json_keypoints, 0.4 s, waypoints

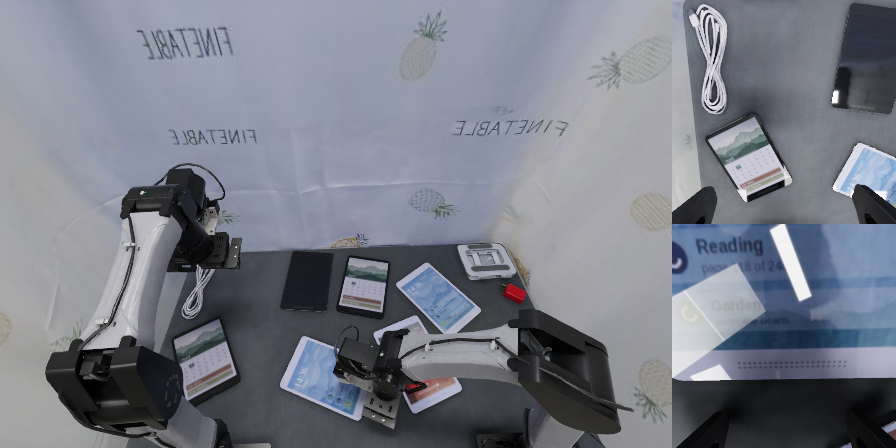R 113 -32 14, -1 0 -100, 92 -40 -1, 81. L 329 322 249, 23 1 -97, 1 -100 0, 92. Camera -76 54 812, 67 0 -74, -3 -100 -3
{"right": {"points": [113.8, -31.6, 133.6, 66.7, -11.6, 14.0, 158.9, -51.8, 13.2]}, "left": {"points": [301.8, 321.8, 366.1, 329.4, 266.5, 249.0, 328.7, 378.5, 249.5]}}

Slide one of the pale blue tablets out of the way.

{"right": {"points": [120.9, -16.2, 133.5, 75.1, 3.8, 13.4, 167.2, -36.3, 13.7]}}
